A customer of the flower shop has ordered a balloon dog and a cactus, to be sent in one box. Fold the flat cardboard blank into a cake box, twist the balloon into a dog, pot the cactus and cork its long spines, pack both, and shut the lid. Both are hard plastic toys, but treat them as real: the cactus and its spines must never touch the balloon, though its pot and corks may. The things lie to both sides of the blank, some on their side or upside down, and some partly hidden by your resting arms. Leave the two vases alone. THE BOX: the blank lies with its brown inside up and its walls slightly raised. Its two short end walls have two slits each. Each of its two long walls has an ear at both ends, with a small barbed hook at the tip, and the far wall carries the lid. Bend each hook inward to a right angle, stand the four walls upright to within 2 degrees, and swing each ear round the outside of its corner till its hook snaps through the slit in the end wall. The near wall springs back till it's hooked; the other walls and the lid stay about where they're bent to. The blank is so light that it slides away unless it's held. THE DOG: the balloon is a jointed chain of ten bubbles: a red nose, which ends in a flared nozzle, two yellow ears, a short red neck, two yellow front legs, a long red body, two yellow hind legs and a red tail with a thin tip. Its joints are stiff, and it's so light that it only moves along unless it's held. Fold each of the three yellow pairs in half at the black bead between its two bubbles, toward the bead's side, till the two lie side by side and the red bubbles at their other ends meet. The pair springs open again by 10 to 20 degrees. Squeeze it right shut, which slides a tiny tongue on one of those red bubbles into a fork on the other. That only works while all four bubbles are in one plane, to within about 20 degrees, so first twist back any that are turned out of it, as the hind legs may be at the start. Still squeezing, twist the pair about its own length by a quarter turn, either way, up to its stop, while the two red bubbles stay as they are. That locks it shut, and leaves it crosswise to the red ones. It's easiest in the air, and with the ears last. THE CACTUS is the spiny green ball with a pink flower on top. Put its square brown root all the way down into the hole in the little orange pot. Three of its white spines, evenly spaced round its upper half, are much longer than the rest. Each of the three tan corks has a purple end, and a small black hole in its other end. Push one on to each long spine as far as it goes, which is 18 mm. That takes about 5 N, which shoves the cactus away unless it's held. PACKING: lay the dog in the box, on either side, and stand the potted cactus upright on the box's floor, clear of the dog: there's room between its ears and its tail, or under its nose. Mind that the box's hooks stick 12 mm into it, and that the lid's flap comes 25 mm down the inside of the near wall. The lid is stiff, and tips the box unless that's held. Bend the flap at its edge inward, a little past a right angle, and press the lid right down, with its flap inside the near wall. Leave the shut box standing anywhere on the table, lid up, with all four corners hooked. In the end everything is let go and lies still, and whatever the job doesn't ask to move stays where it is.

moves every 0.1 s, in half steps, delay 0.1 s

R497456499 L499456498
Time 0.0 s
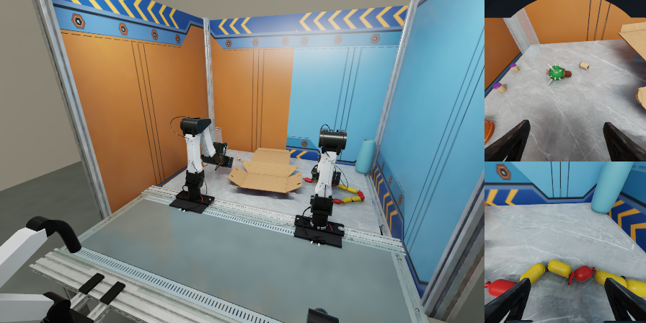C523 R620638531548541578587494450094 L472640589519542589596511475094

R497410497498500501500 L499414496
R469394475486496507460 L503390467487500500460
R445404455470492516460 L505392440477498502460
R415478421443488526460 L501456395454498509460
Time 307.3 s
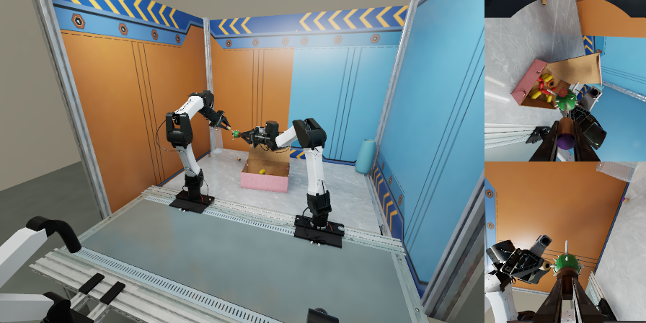C523 R501585557414497551509597521014 L482575557568565534552425540018

R508506505497506497490 L496494501
R508508505497504497490 L496494500
R508508505497506497490 L496494501
R508506505497506497490 L496496501
R508506505497504497490 L496496501
R508506505497504497490 L496496501
R508506505497504497490 L496496501
R508506505497506497490 L496496501
R508506505497506497490 L501500502503496503490
R508504505 L505504502506494504490
R508502505 L507506502506492504490
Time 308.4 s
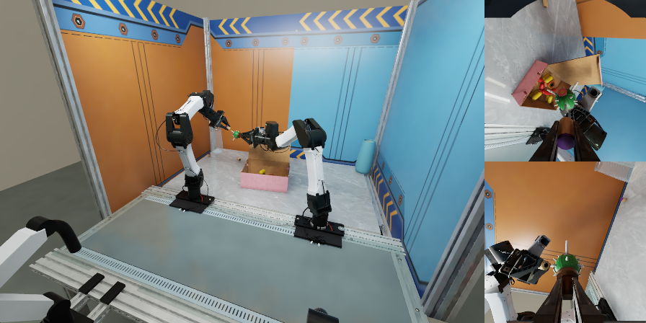C523 R501586557414498551510597520014 L482575557567566535553425540018

R508500504 L507504502505494502490
R508500504 L503508503
R508500505 L502508506
R508500504 L503510503
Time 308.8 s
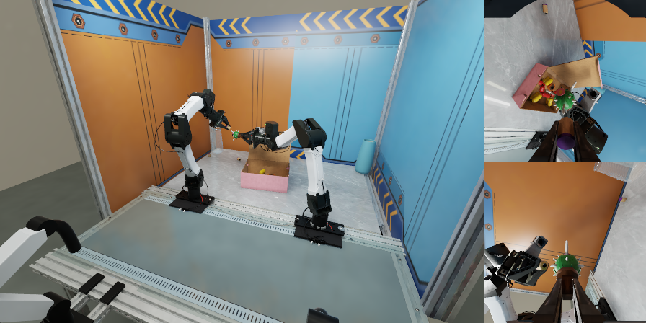C523 R501586557414499551510598520014 L482575557565566538553425539018

R508500504 L503508503
R508500504 L505508502
R508500504 L505508502
R508500504 L505508502
R508500504 L504508500
R507498502 L504508500
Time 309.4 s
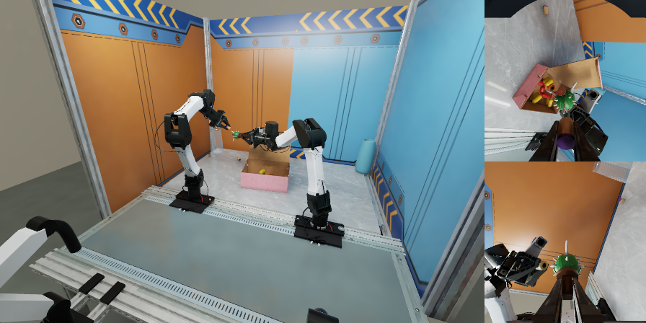C523 R502586558415499552511598519014 L482575557564566539553425540018

R504498500 L504506500
L504504500
L504504500
L504504499
L504506499
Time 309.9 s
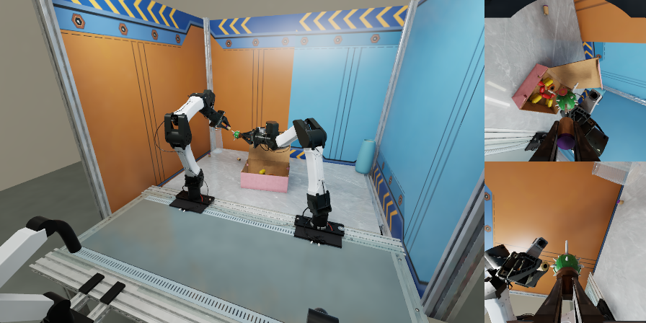C523 R502586558415499553511597519014 L482575558564566539553425540018

L502504499
hold
hold
R500504500
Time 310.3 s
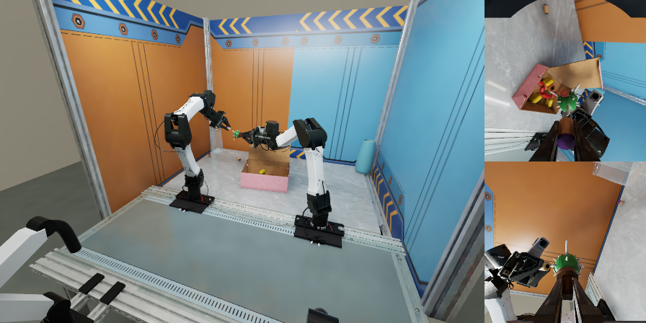C523 R502585558415499553511597520014 L482576558564566538553425540018

R500504500
R500504500
R500504500
hold
hold
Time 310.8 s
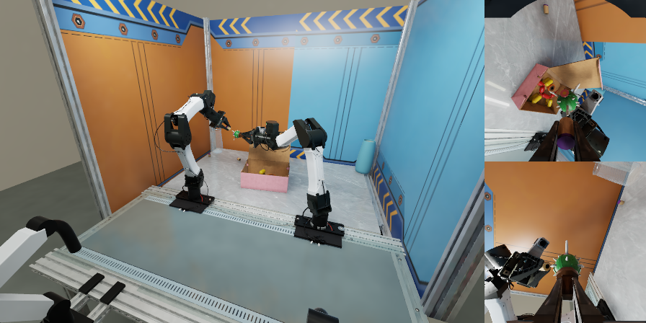C523 R502585558415499553511597520014 L483576558564566539553425540018

hold
L505504502497502499490
L510506505
L510508505497504497490
L508508505
L504506505
L504504505
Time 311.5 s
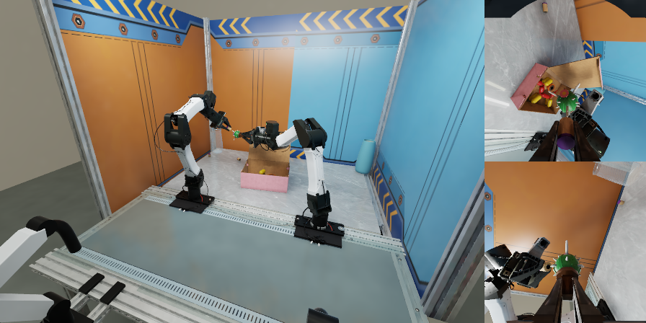C523 R502585558415499553511597520014 L483576558565566538553425540018

L505504502
L505504502
L505504502
L505504502
L505504502
L505504502
L503504503
L505504502
L505504502
L505504502
L503504503
L505504502
L505504502
L505504502
L505504502
L505504502
L505504502
L503504503
L503504503
L505504502
L505504502
L505504502
L508508505495504498490
L514514508494506496490
L516516509494506496490
L516516509495506498490
L517512506495504498490
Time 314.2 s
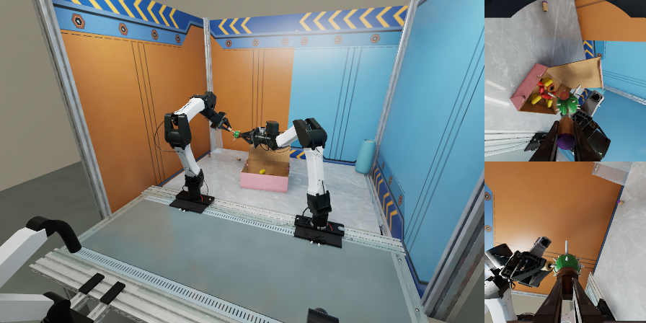C523 R502586558415499553511597519014 L484578558565566538553425540018

L517510506497504497490
L517512506
L514514508
L516514509
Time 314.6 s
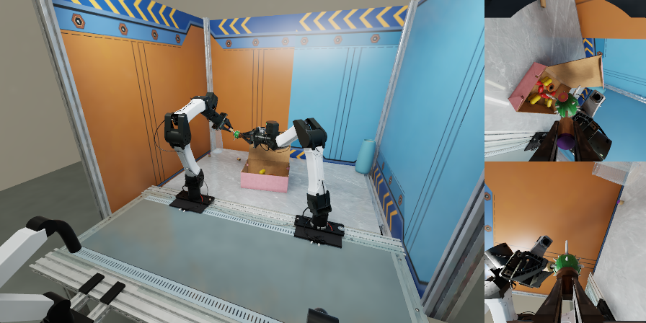C523 R502586558415499553511597519014 L486579559566565536553425539018

L518516508
L518516508
L518516508
R497498499 L519516506
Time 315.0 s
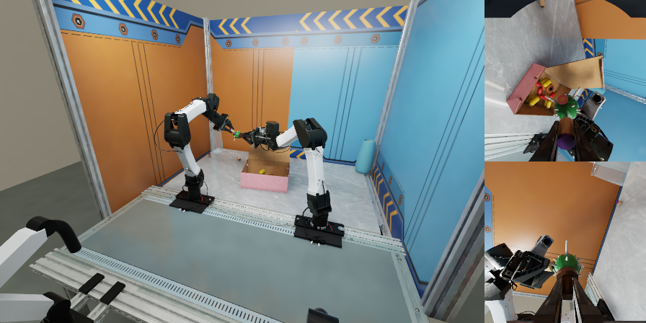C523 R503586558415500553512598519014 L487580560566565537553424539018

R497496497 L519516506495502498490
R497494497 L516516503493504498490
R494492496 L515514499493504498490
R493492494 L512512498493504498490
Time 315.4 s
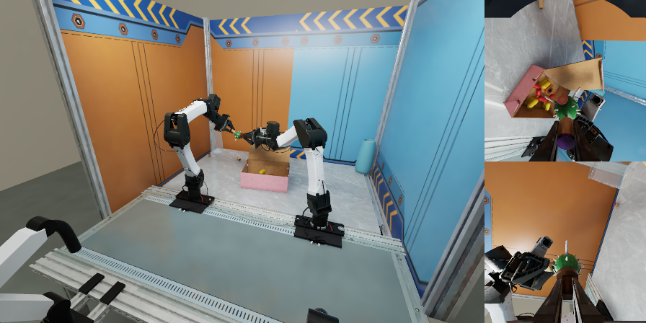C523 R504587559416501555512598518014 L488581561566565539552424539018

R493492494 L512512498493504498490
R493490494 L511512496493506498490
R492490495 L511512496493506498490
R492490495 L511512496493506498490
R493490494 L511512496493506498490
R492490495503496503490 L511510496493506498490
R492490495503496503490 L511510496493506498490
R493490494503496503490 L511510496494506500490
R492490495503496503490 L511510496494506500490
R491488493505496502490 L511508496493506498490
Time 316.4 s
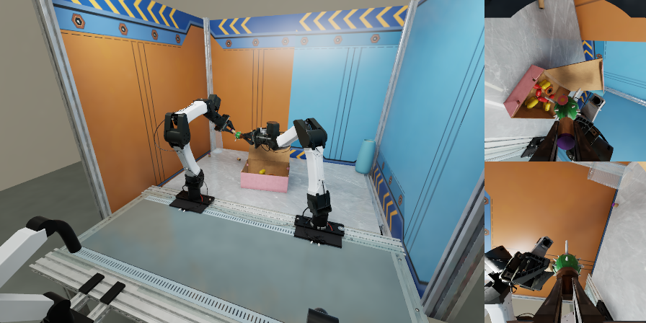C523 R504587559417501555513598517014 L489581561566565539552424539018

R491488493505496502490 L511508494493506498490
R491488493505496502490 L511506494496506500490
R491486493505496502490 L511506494496506500490
R491486493505496502490 L511506494495506498490
R491486493505496502490 L511506494495506498490
R491486493505496502490 L509506495495506498490
R491486493505496502490 L511506494495506498490
R491486493505496502490 L511506494495506498490
R491488493505496502490 L509506495495506498490
R491486493505496502490 L511506494495506498490
R492488495505496502490 L511506494495506498490
R492488495505496502490 L511506494495506498490
R492488495505496502490 L511506494495506498490
R492488495505496502490 L511506494495506498490
R486474486508492505490 L513512495493506498490
R478462476513488506490 L515516494491508499490
R474450469515486507490 L517520494491508499490
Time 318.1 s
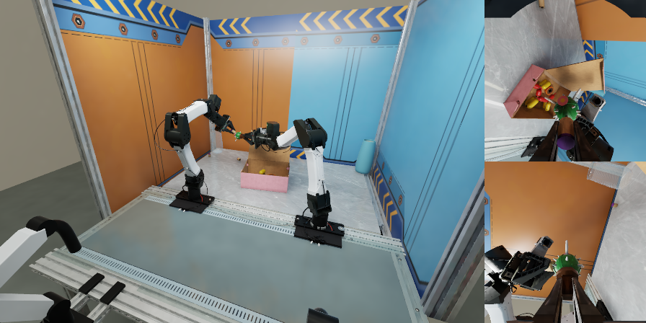C523 R504587559416501555513598517014 L489582561566565537552425540018

R471440464518484508490 L513520495491508499490
R464426456523480511490 L516524496489508500490
R459414447526476512490 L518530497487510500490
R459412447526476514490 L518528496489510500490
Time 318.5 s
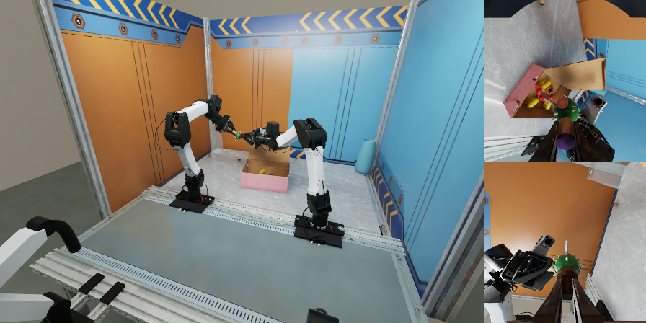C523 R504587559417501555513598517014 L490583561566566536553425540018

R459410447528474513490 L517524494489510500490
R458408445529474515490 L516522492491510499490
R458408445529474515490 L515520490491510499490
R466422455524478512490 L514516493493508498490
R471436464521482509490 L512512493495508498490
R475446469518484508490 L511508494495506498490
R475446469518484508490 L511508494495506498490
R479452474515486507490 L509506496497506497490
R483460477514488508490 L509504496497506499490
R484464480513488506490 L509502496499506498490
R487468483511490507490 L507502497
R489472487510492505490 L507500497
R491478488508492504490 L507498497501504497490
R493482492506494504490 L506496498
R493482492506494504490 L506496498
R493482492506494504490 L506496498
R493482492506494504490 L506496498
R493482492506494504490 L506496498
R493482492506494504490 L506496498
R493484492506494504490 L506498498
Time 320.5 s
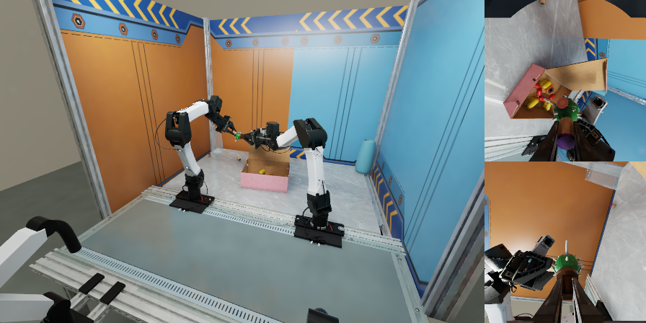C523 R504588559417502556513598516014 L490583562566566536553425540018

R493484492505494502490 L506498498
R493486492505494502490 L503500497
R490486491505494502490 L503500497
R490486491505494502490 L503500497
R492486490505494502490 L503500497499502498535
R491486493505494502490 L503500497499502498535
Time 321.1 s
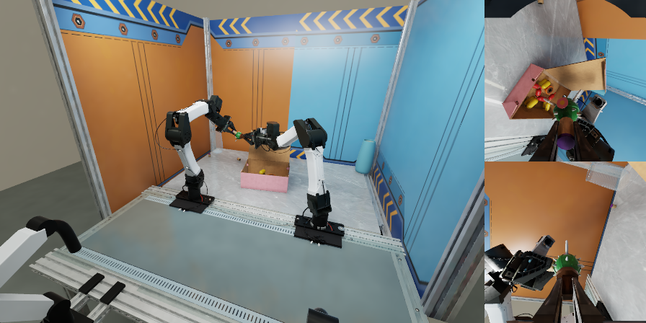C523 R504587559417501556513598517014 L491583562567565536553425540022

R493490494503496503490 L501502497500502500526
R511506511496504500490 L494500507
R518514521492510496490 L491500510503496503500
R518514521492510496490 L491500510503496503500
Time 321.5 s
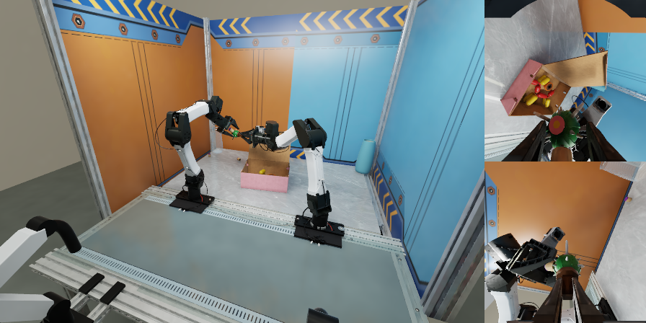C523 R501584556413496550509597523014 L492583560569565533552424539052

R518514521492510496490 L481492505503496503500
R518514521492510496490 L472482500503496503500
R518514521492510496490 L464472494501496504500
R516514520492510496490 L453462490503494503500
R515514518492510496490 L441444484506494504500
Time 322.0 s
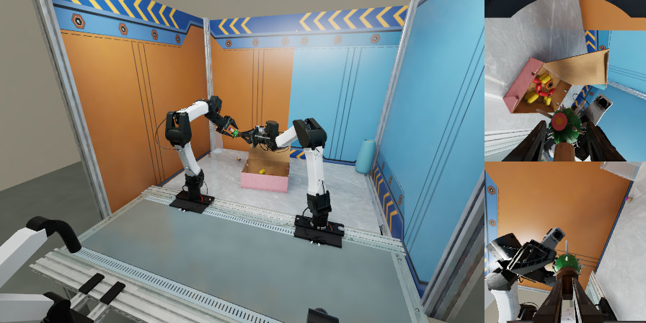C523 R501584556413496550509597523014 L491582560570565531553425539052

R515516516492508496490 L428438474504494505500
R515518516492508496490 L443450474504496505500
R515518516490508497490 L451486499507502512493
R512518515490508497490 L454524526508508521493
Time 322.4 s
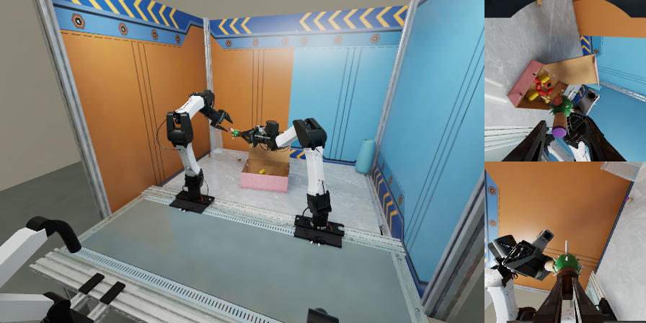C523 R501584556413496550509597524014 L483574559569564534551423538050

R512518515490508497490 L449540551511510528495
R512518515492508496490 L457530546511506524500
R512518515492508496490 L457526546515508524500
R512518515490508497490 L451522551521508526500
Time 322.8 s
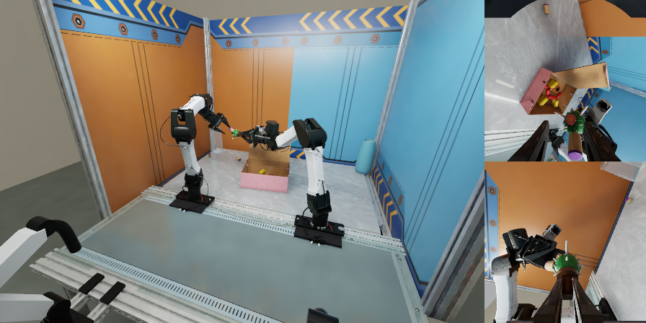C523 R501584556413496550509597523014 L479581565566569530560427535045

R512518515492508496490 L442532567520510531500
R512518515492508496490 L450524555517506528500
R512518515490508497490 L449526558519506529500
R512518515492508496490 L443524560522506530500
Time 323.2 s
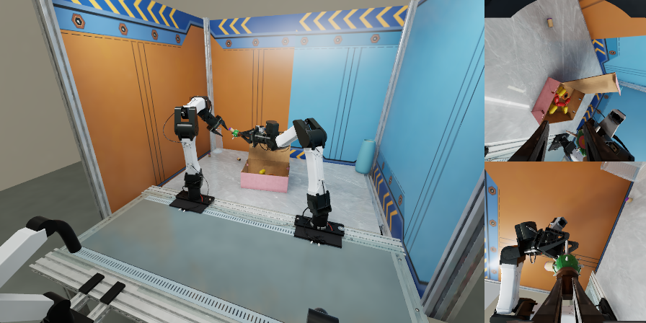C523 R501584556413496550509597523014 L475587573563572529567431527045

R512518515490508497490 L436530575523508534500
R512518515490508497490 L444524562519504529500
R512518515492508496490 L444526562520506531500
R512518515492508496490 L441524565521506533500
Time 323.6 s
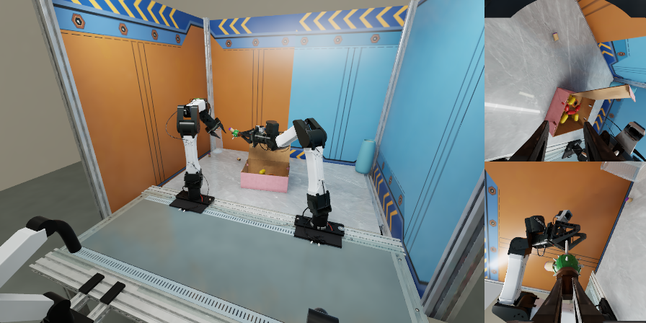C523 R501584556413496550509597523014 L471593581558576529574436518045

R512518515492508496490 L433530577522506537500
R512518515492508496490 L440524563518504532500
R512518515490508497490 L438526562518504532500
R511516513492506496490 L435524567521506533500
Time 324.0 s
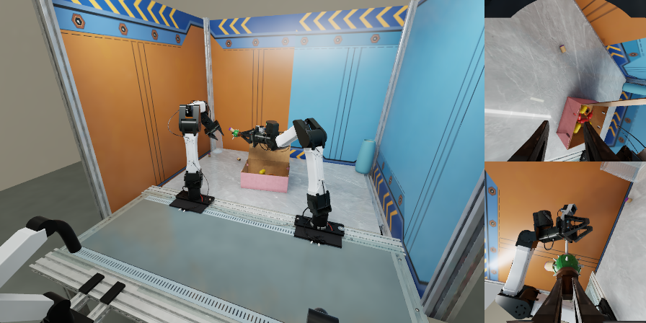C523 R501584556414496550509597523014 L466599589553579531581442509045

R508514510492506496490 L430528580522506537500
R505512507495504498490 L438522562518502532500
R504508505 L436524563518504532500
R504506505 L434522568519506533500
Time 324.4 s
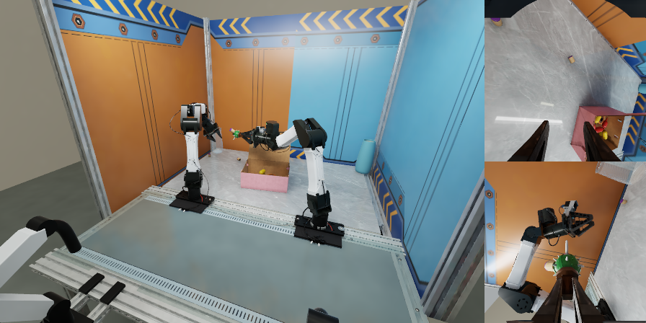C523 R502585557414498552510597521014 L462605598547582533586450501045

R504506505 L426528581520506537500
R504506505 L434522563516502532500
R504508505 L433524561516502532500
R504508505 L431520566519504533500
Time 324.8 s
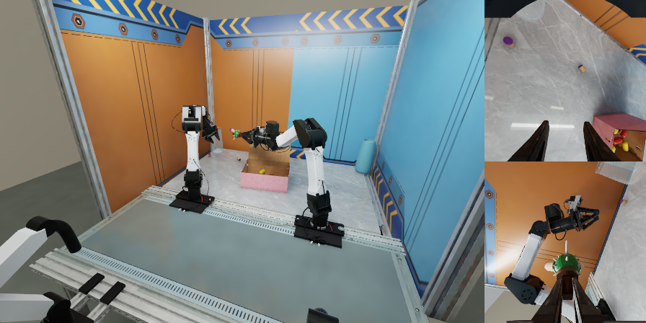C523 R502585557414498552510597521014 L457611607542584535591458492045

R503506503 L423526580520506537500
R503506503 L430520565516502532500
R503506503 L430522563516502532500
R503506503 L427520568517504534500
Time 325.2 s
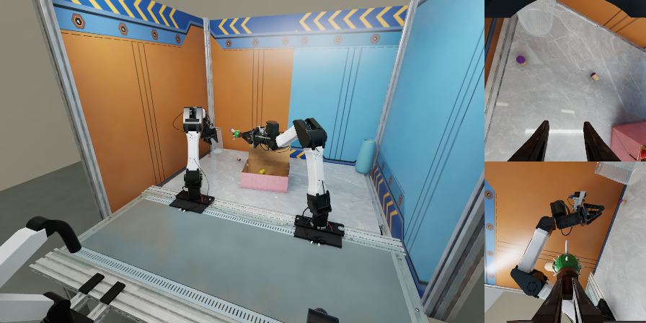C523 R502585557415498552510597521014 L453617616536585538593468484045

R503506503 L421524581520506537500
R503506503 L428518563516502532500
R503504503 L428524559515502533500
R501504504 L428522565517502534500
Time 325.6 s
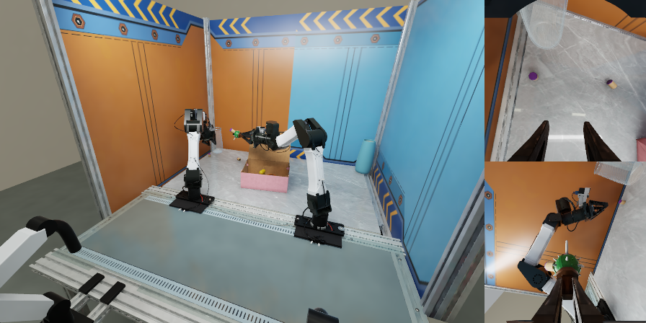C523 R502585557415498552511597520014 L448623625530586541595478477045

L424524576520504535500
L429520561516500530500
L434522546512498527500
L441518535511496524500
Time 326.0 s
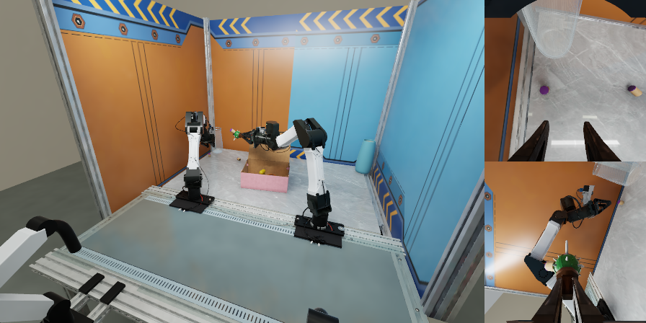C523 R502586558415499553511597520014 L444630633525586544595488470045

L445516531510494522500
L449518528509492518500
L448520522506492517500
L451522516504490516500
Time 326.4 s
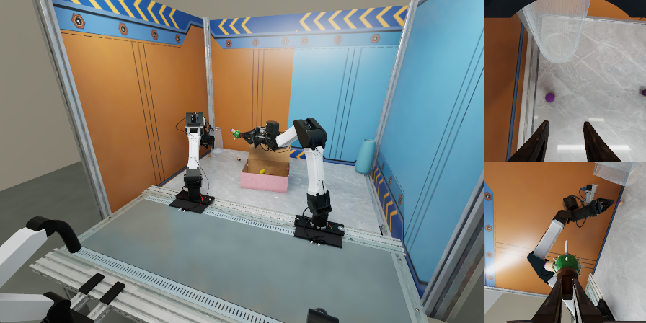C523 R502585558415499553511597520014 L443633636523585548594493467045

L449526511502490516500
L450526510499490515500
L450526508499490515500
L450524508501490515500
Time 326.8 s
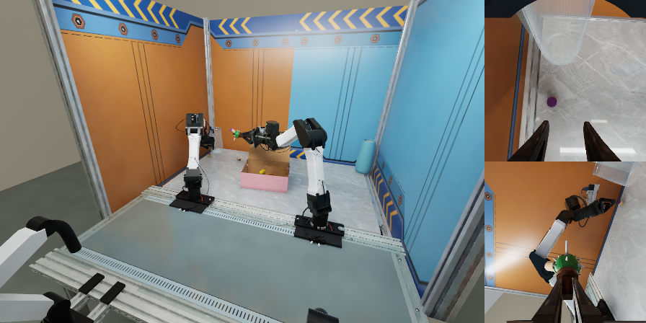C523 R502585558415499553511597520014 L442636638522585549594495466045

L452516507501490515500
L453510505500490513500
L453506505500488513500
L455506504500488513500
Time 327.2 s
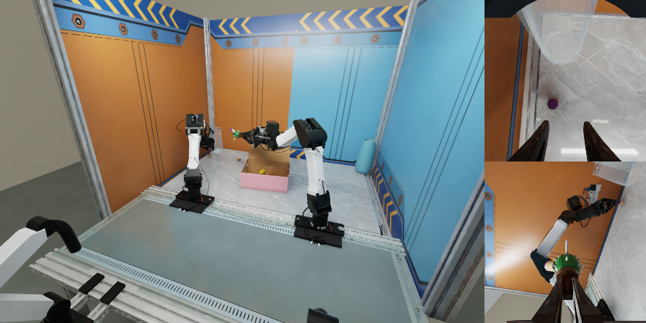C523 R502585558415499553511597520014 L442637638522584549594496466045

L455506504499488513500
L454508502498488511500
L456508502498488511500
L456506502498488511500
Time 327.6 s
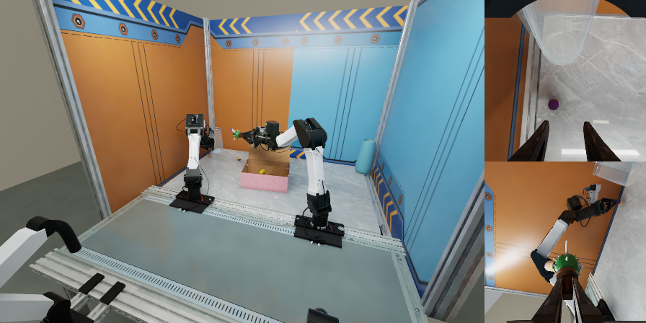C523 R502585558415499553511597520014 L441637639521584549594496466045

L456504502498488511500
L456504502498488511500
L456504502498488511500
L456506502498488511500
L456504502498488511500
L460502502500490511500
L467502502499492509500
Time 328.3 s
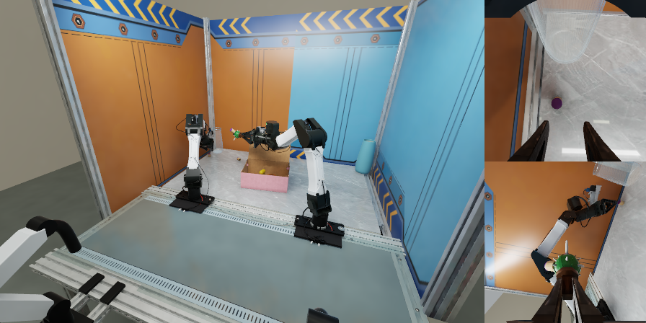C523 R502585558415499553511597520014 L440638639520585549594497467045

L470500500499492509500
L470500500499492509500
L470500500499492509500
L471500502499492509500
L473500502499492509500
L477500500500494506500
